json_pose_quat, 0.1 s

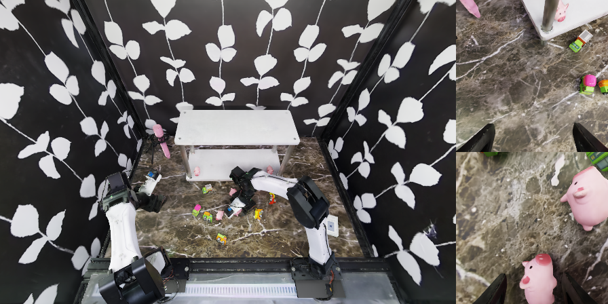R 239 -3 22, -25 24 -94, 74 68 -2, 58. L 242 350 165, 52 -23 -82, -39 -92 1, 80. Camera -110 60 906, 63 -1 -78, 0 -100 1
{"right": {"position": [0.239, -0.003, 0.022], "rotation": [0.162, -0.398, -0.901, -0.060], "gripper": 0.058}, "left": {"position": [0.242, 0.350, 0.165], "rotation": [0.065, 0.936, -0.186, 0.292], "gripper": 0.080}}

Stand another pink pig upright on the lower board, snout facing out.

{"right": {"position": [0.244, -0.016, 0.057], "rotation": [0.168, -0.411, -0.894, -0.054], "gripper": 0.059}, "left": {"position": [0.238, 0.308, 0.157], "rotation": [0.069, 0.917, -0.329, 0.215], "gripper": 0.074}}
